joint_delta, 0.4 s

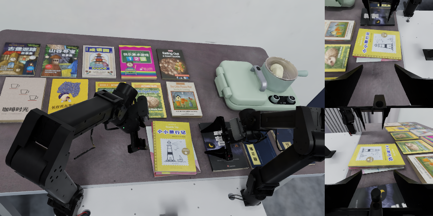R joints -6 86 30 -34 -62 -90, 201 -172 54, 8 88 -47, 100 -10 -1, 87. L joints -35 81 49 -35 31 49, 203 64 98, 0 -61 -79, -100 -1 1, 87. Camera -251 201 839, 60 -23 -77, -14 -97 18

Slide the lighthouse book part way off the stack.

R499504495492466481501 L500500500500500500501
